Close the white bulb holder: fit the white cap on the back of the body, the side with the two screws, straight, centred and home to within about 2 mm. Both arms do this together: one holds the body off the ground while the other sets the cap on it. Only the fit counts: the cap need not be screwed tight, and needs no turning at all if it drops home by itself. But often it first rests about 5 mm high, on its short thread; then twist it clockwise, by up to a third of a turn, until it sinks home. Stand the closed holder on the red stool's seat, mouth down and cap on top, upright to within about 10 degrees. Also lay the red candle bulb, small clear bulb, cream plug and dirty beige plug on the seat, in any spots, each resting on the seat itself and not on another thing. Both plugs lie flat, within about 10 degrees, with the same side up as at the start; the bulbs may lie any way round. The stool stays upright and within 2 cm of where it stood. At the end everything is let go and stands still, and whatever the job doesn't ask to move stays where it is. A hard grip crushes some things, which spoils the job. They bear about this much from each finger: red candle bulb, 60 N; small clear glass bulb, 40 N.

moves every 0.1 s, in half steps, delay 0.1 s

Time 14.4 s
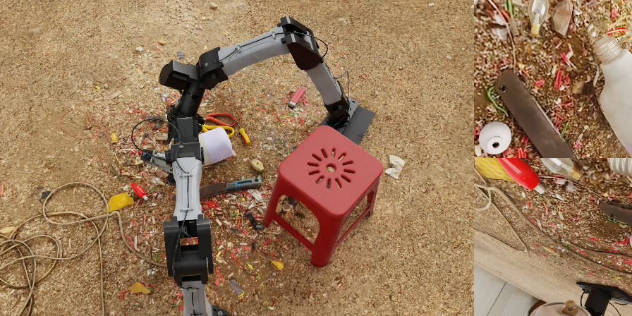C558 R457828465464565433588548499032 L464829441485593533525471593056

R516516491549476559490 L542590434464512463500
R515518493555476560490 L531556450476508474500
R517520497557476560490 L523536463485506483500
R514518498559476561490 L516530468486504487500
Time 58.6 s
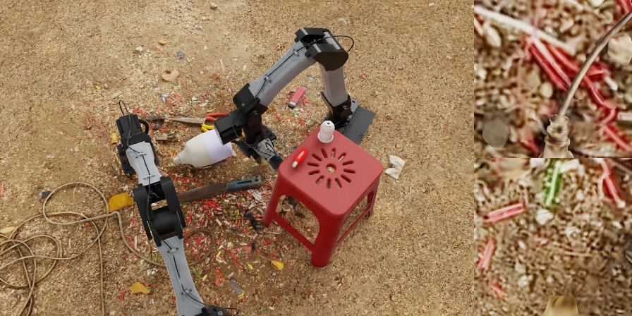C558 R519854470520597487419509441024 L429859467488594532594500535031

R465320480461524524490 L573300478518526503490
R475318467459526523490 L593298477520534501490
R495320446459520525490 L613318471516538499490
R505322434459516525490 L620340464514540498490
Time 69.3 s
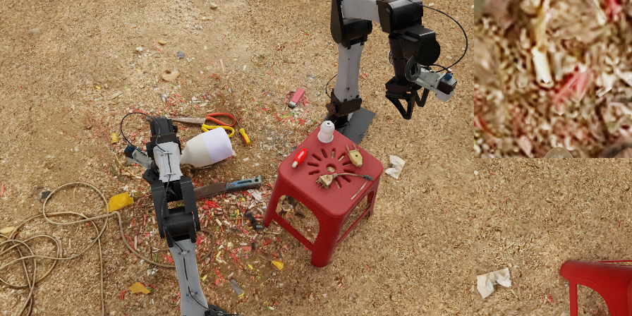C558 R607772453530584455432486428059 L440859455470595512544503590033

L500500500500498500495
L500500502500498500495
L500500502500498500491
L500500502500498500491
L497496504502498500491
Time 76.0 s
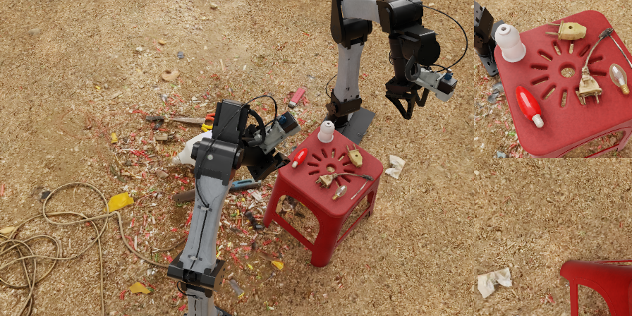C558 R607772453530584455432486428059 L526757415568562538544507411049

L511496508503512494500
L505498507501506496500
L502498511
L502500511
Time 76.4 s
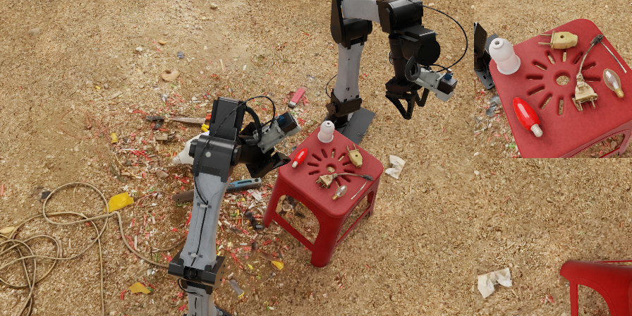C558 R607772453530584455432486428059 L527756415572560536539508408049

L500502510
L501502506
L499500504
hold
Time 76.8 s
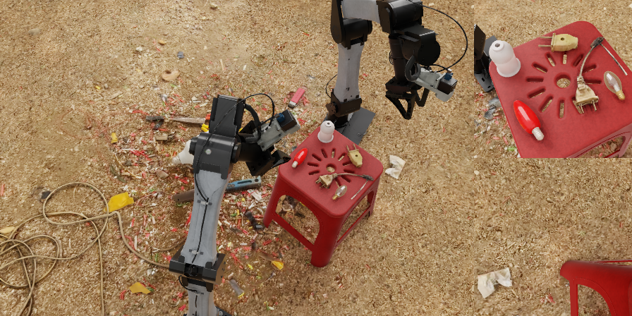C558 R607772453530584455432486428059 L527756416573559535538507408049

hold
hold
hold
hold
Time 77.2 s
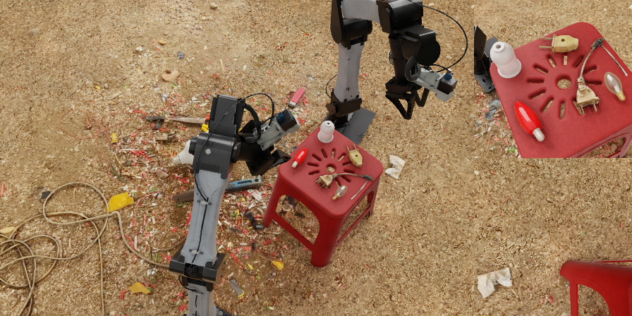C558 R607772453530584455432486428059 L527756416573559535538507408049

hold
hold
hold
hold
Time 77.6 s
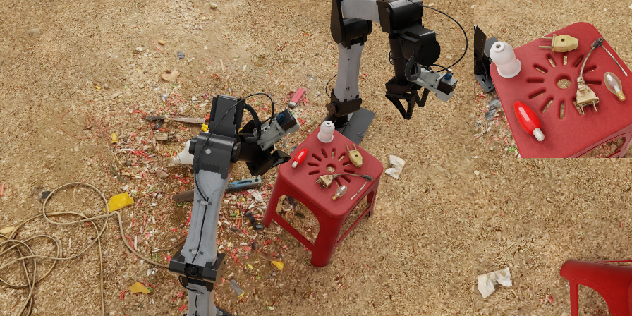C558 R607772453530584455432486428059 L527756416573559535538507408049

hold
hold
hold
hold
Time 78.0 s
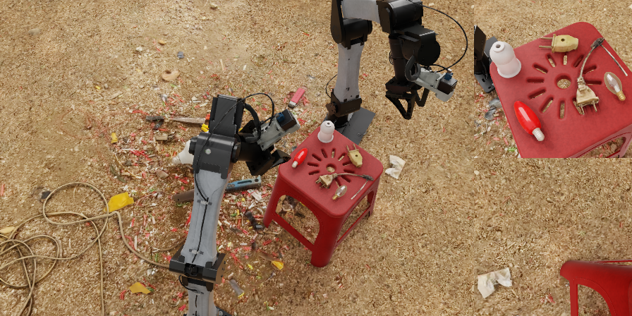C558 R607772453530584455432486428059 L527756416573559535538507408049

hold
hold
hold
hold
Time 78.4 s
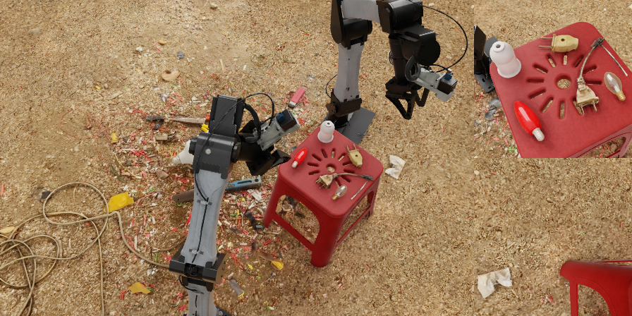C558 R607772453530584455432486428059 L527756416573559535538507408049

done
